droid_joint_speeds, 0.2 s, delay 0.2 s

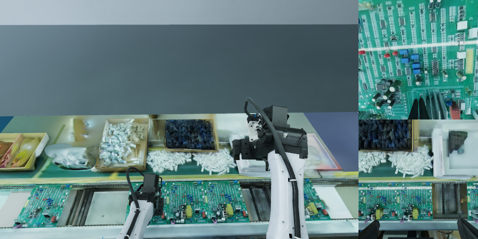R joints -13 78 100 -85 -7 -11, 275 -203 397, 47 2 -88, -1 -100 -2, 92. L joints -5 64 26 -38 -3 -1, 195 153 107, 25 3 -97, -6 -100 -5, 0. Camera -92 49 947, 69 -2 -72, -3 -100 1

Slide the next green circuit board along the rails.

[0.00, 0.00, 0.00, 0.00, 0.00, 0.00, 0.00, -0.78, 0.33, 0.18, 0.04, -0.19, -0.77, 1.00]
